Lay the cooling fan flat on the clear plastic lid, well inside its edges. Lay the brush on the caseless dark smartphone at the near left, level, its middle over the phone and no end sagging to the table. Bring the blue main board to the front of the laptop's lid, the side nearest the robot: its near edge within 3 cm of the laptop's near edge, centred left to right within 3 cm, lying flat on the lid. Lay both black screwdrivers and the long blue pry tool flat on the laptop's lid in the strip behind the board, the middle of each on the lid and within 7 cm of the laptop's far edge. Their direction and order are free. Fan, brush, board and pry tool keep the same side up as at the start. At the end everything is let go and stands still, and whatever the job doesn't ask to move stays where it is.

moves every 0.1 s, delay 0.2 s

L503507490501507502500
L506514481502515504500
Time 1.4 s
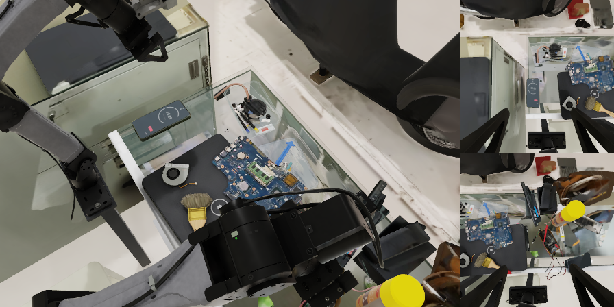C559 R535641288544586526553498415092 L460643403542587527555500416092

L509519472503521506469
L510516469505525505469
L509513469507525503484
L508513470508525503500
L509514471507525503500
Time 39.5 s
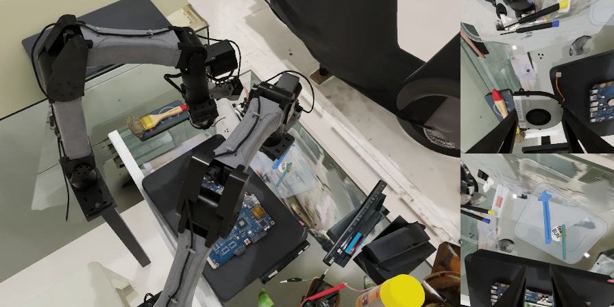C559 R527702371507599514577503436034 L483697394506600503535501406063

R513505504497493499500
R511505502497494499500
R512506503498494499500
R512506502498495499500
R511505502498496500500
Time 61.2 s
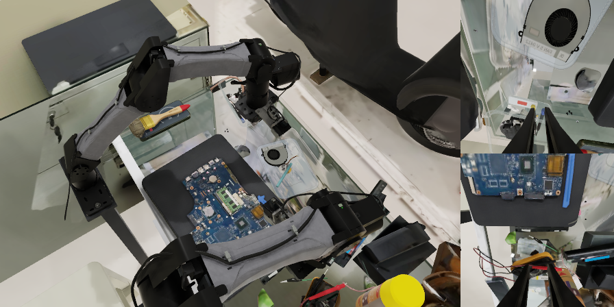C559 R535689299493599507579502561028 L519709399505600504423507436016

L498477506500502495500
L498477506500501495500
L498477506500501495500
L498477506500501495500
L498477506500501496500
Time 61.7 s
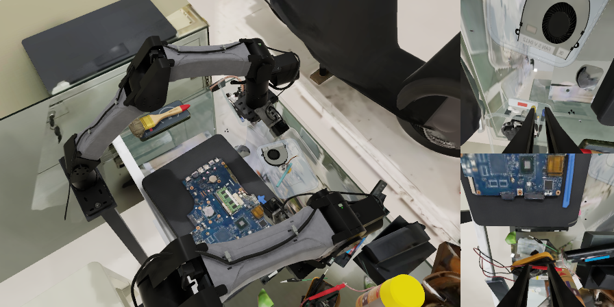C559 R535689299493599507579502561028 L519709400506600504421507438016

L497476506500500496500
L497476506500500496500
L498477505500500496500
L498478502500500496500
L499482499499501497500
L499490496
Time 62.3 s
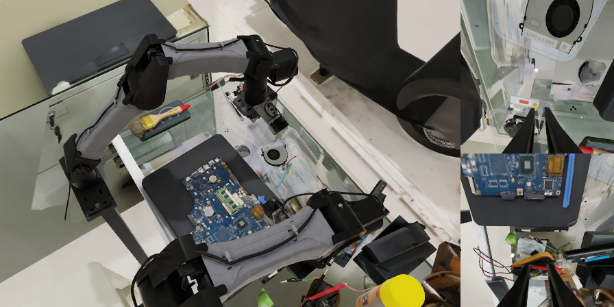C559 R535689299493599507579502561028 L518707402507600505422509438016

L498499495
L499503496
L500503498
L501502499
L501503499
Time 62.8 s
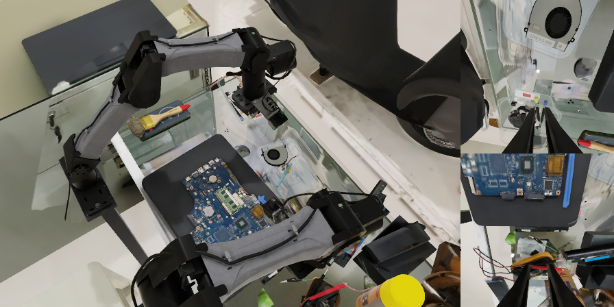C559 R535689299493599507579502561028 L518703401510599504421510439016

L500504500
L500505500
L500504500
L500505500
L500504500
L500504500
L500504500
L500504500
L500504500
L500504500
L500504500
L500503500
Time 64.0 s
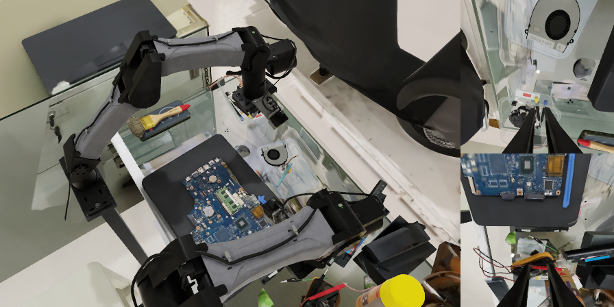C559 R535689299493599507579502561028 L518702401510599504421510439016

hold
hold
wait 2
L500499507500502502500
L499499515500504504500
L497499521499506506500
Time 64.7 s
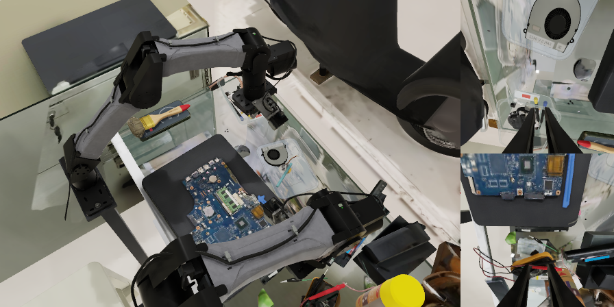C559 R535689299493599507579502561028 L518703401510599503421510439016

L489502523498506508500
L485508516498505508500
L484512508498504508500
L488510500499503506500
L492512499499502505500
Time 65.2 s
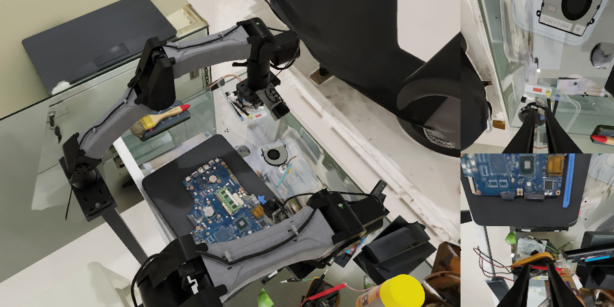C559 R535689299493599507579502561028 L520703409508600503418508443016

L493513499500501504500
L493516499500501504500
L494516500500501503500
L499511502
L502509504
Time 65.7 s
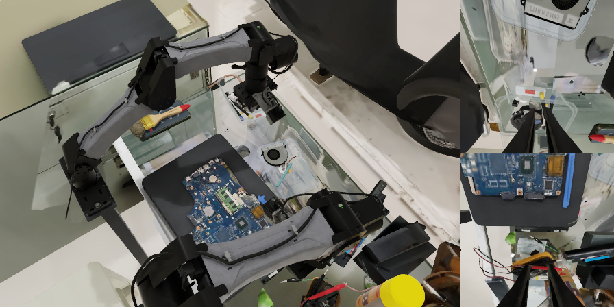C559 R535689299493599507579502561028 L517707408502600500417502445016

L503507504
L504503504502500498500
L504500504502500498500
L503499504502500498500
L503499504502500498500
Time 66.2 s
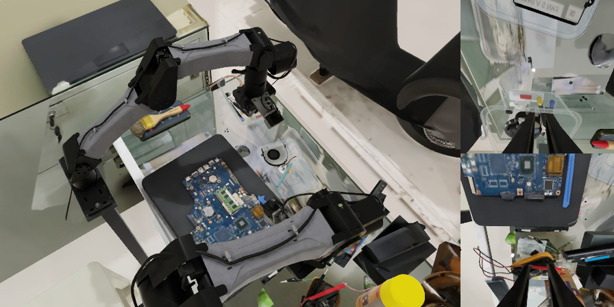C559 R535689299493599507579502561028 L517711408501600500416500445016

L503499504502500498500
L503499504502500498500
L502499503
L501499502
L500499502
L500497502
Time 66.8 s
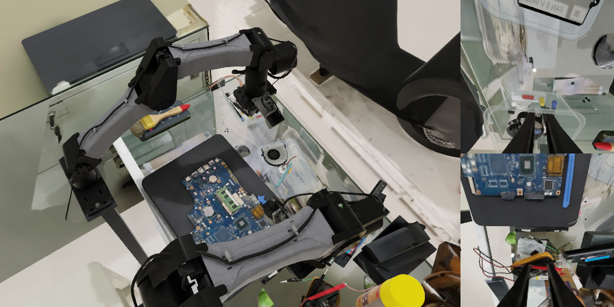C559 R535689299493599507579502561028 L517711409502600500416502445016

L499497502
L499496501
L499496501
L500495501
L500495501
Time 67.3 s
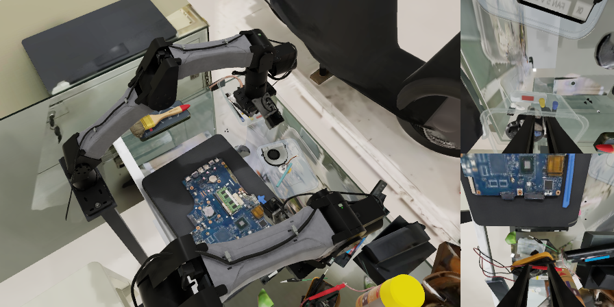C559 R535689299493599507579502561028 L517712409502600501416502445016

L500495501
L500495501
L500495501
L500495500
L500495500
L500496500
L500498500
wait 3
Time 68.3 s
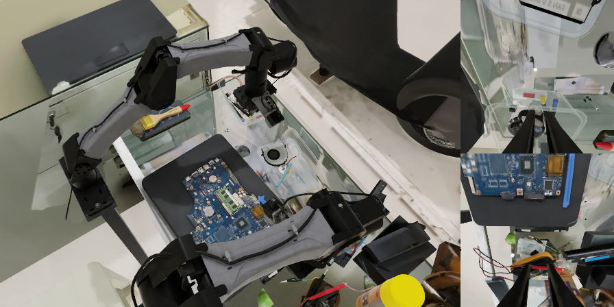C559 R535689299493599507579502561028 L518711409503600502416503445016

L501501496
L503501493
L504501489
L505501487
L506501485
L507501482
L508501480
L508501480
L508501480
L508501480
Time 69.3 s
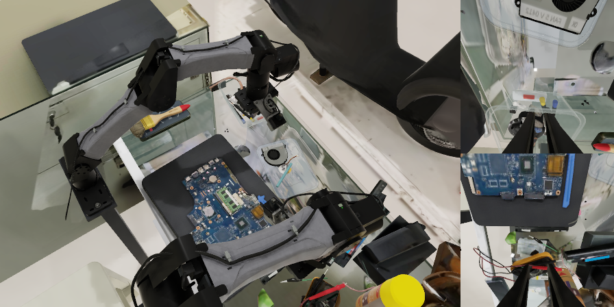C559 R535689299493599507579502561028 L519711406503600502416503446016

L506501484
L506501484
L506501485
L506501484
L507501483
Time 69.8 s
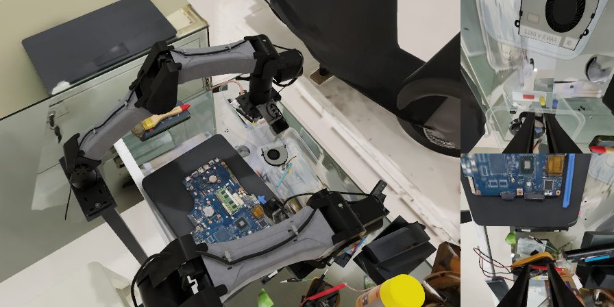C559 R535689299493599507579502561028 L520711403502600502416503445016

L507501482
L507501484
L506501486
L505501489
L503502490
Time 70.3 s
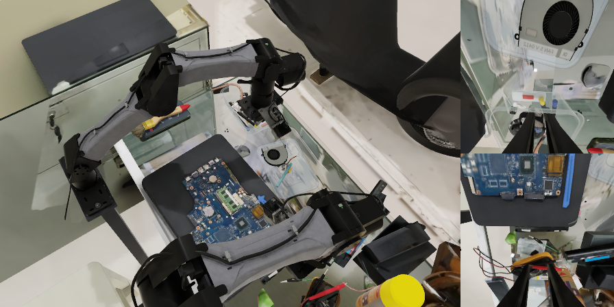C559 R535689299493599507579502561028 L521711400503600502416504445016

L503502490
L503502490
L503502491
L501502494
L499504497
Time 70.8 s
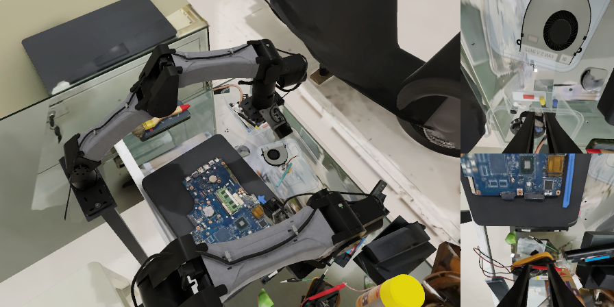C559 R535689299493599507579502561028 L522710399503600503417504445016

L497505499
L497505499
L498506499
L498506500
L499506500
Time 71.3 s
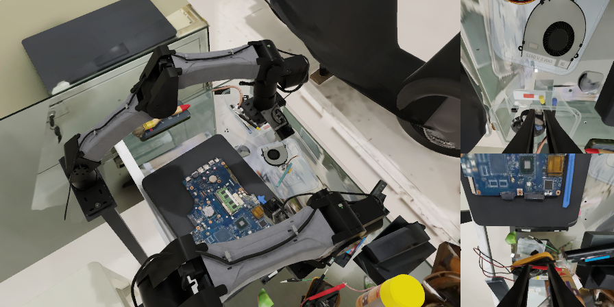C559 R535689299493599507579502561028 L523709398504600503417505445016

L499506500
L499505500
L499505500
L499504500
L500502500
hold
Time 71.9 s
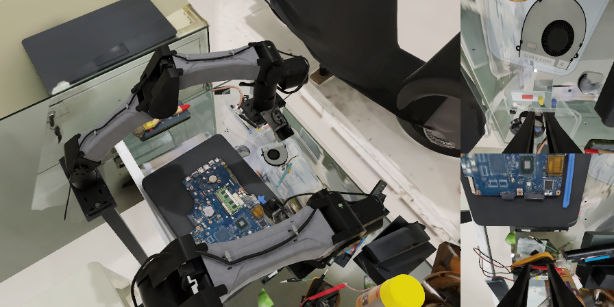C559 R535689299493599507579502561028 L523710398503600502417504445016

hold
hold
hold
hold
L498489503
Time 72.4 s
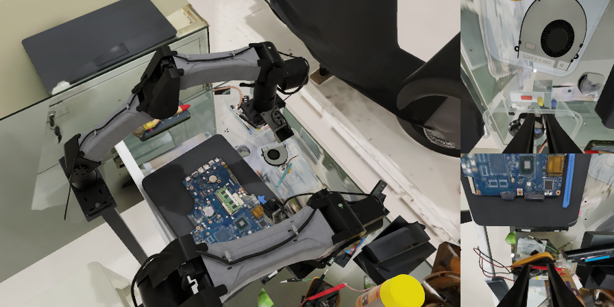C559 R535689299493599507579502561028 L523711397502600502417503445016

L496478505
L493470509
L488468512
L476480522
L467492531499500504500
L463498537500500504500
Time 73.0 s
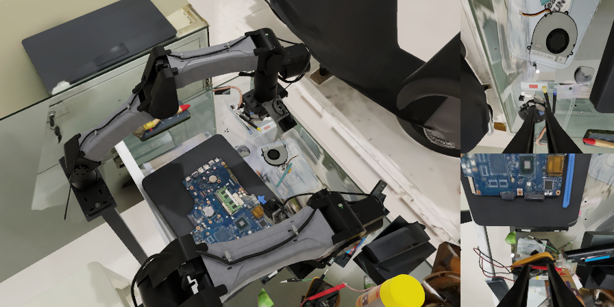C559 R535689299493599507579502561028 L523701399506600502417507445016

L467487539
L485474529504502493500
L492470527506504491500
L495474524506504491500
L492480524505503493500
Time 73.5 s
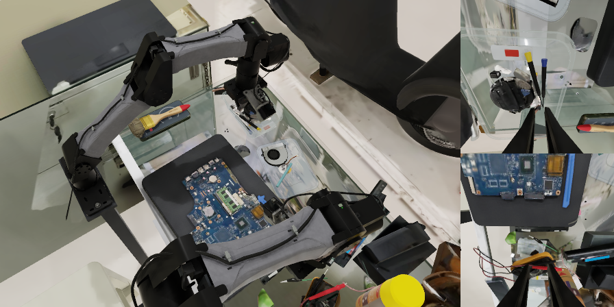C559 R535689299493599507579502561028 L509706410495600497419494442016

L493482521504502493500
L495483520505502493500
L497482517505502493500
L499481515505502493500
L499481515505501493500
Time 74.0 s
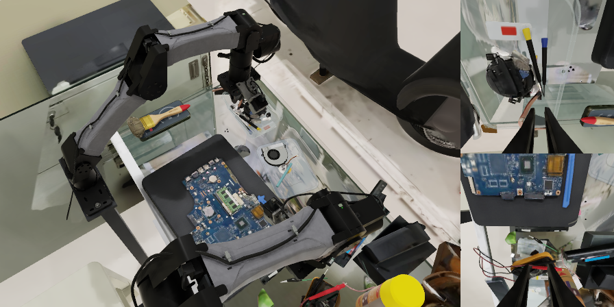C559 R535689299493599507579502561028 L505706416496600497417495444016

L498482514505501493500
L500484511505501493500
L502486510505501493500
L504487509505501493500
L504485508505501493500
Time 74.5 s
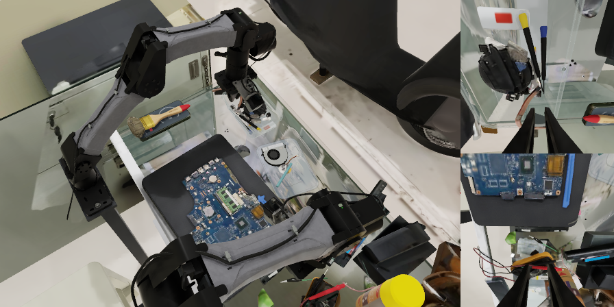C559 R535689299493599507579502561028 L503707418496600497417495444016

L504483508505501493500
L504481508505501493500
L504479509505501493500
L503479508505500493500
L503479508505500493500
